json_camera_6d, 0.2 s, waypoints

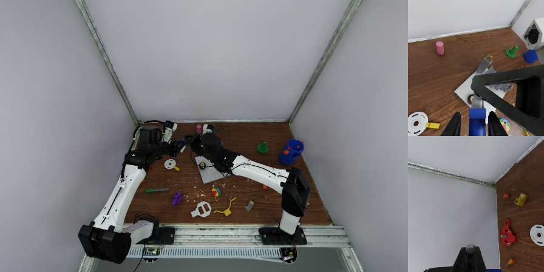R -82 7 777, -65 -40 64, 36 58 73, 8. L -111 35 764, 58 -16 80, 81 21 -54, 32. Camera 910, -2 -64 -77
{"right": {"position": [-0.082, 0.007, 0.777], "rotation": [0.669, -0.706, 0.233, 0.360, 0.582, 0.729], "gripper": 0.008}, "left": {"position": [-0.111, 0.035, 0.764], "rotation": [0.083, -0.964, -0.251, 0.813, 0.211, -0.542], "gripper": 0.032}}

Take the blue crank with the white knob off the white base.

{"right": {"position": [-0.080, 0.005, 0.771], "rotation": [0.671, -0.704, 0.231, 0.352, 0.577, 0.737], "gripper": 0.000}, "left": {"position": [-0.110, 0.037, 0.764], "rotation": [0.090, -0.965, -0.247, 0.801, 0.217, -0.557], "gripper": 0.032}}
